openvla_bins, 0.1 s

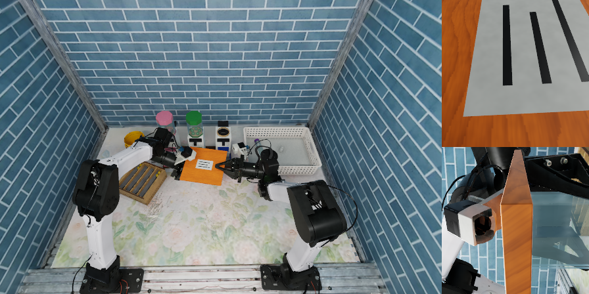R -8 73 802, -99 -11 10, 1 61 79, 6. L -96 94 866, 90 39 21, -20 78 -59, 65. Camera 867, 0 -64 -77

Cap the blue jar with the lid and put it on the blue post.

128 127 127 138 130 127 0 129 124 128 139 130 127 116
